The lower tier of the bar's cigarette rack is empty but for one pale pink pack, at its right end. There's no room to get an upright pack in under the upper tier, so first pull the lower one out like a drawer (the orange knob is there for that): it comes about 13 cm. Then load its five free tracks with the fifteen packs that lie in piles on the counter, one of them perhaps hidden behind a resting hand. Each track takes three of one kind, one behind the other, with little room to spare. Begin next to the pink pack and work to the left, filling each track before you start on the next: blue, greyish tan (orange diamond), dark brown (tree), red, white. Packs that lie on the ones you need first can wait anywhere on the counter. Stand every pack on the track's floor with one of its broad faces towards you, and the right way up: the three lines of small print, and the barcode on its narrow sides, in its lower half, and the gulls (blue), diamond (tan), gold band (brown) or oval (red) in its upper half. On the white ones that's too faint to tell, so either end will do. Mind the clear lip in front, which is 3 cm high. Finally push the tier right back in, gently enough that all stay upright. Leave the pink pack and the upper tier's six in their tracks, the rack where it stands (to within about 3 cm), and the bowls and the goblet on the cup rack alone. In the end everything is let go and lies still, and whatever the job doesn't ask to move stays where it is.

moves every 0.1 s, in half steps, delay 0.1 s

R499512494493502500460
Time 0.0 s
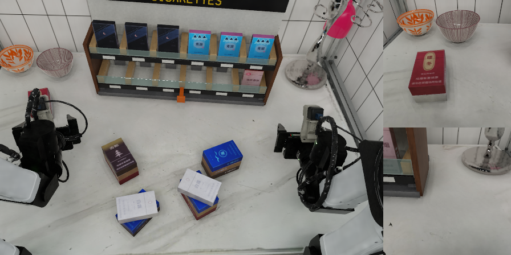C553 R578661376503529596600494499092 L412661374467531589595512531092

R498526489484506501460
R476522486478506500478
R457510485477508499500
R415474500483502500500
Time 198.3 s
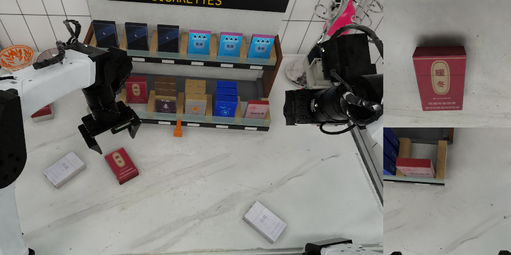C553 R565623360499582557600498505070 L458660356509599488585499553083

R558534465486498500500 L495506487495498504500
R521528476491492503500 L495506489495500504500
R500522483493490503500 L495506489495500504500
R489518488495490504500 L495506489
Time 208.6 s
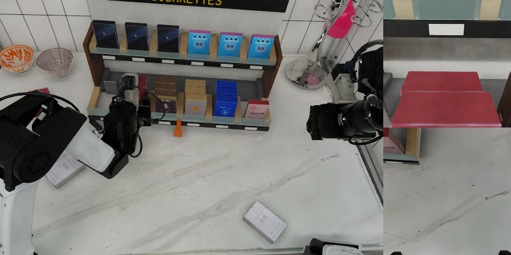C553 R578628353499587550600498504070 L465659399504515599600502496049

hold
hold
hold
L500500500500500500523
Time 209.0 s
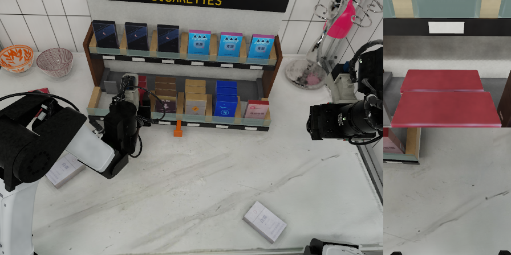C553 R578628353499587550600498504070 L465659399504516599600502496049

L500500500500500500523
L500500500500500500516
hold
hold
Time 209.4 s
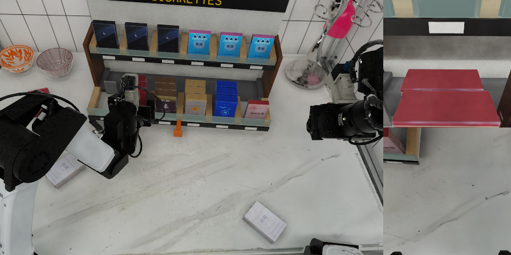C553 R578628353499587550600498504070 L465659399503516599600502496071

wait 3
L500496500
L500494500503500499500
L498484499501500498500
L499474497
L494462491489502498500
L489448488480502498500
L477428477464502499500
L469428471448502501500
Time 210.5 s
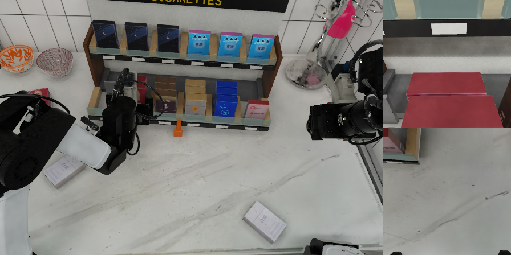C553 R578628353499587550600498504070 L464658398503521598600503496071

L454436468436504502500
L442452465427504503500
L417482462422502504500
L402504459416500505500
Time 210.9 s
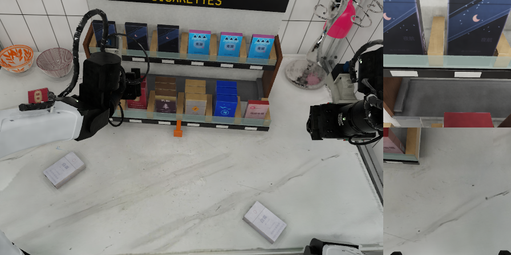C553 R578628353499587550600498504070 L456637398504541591600500495071

L383528458414498504500
L375536455414494501500
L374556457415492500500
L378576455411490499500
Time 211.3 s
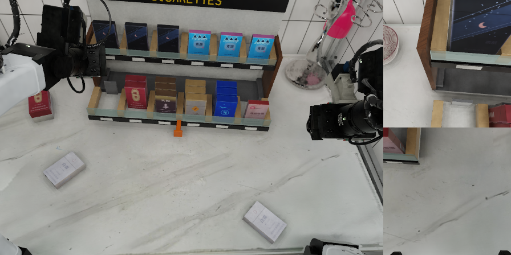C553 R578628353499587550600498504070 L435632398498568573600500503071

L383586455415488497500
L387578459421484494500
L391578468434478491500
L393578479444474490500
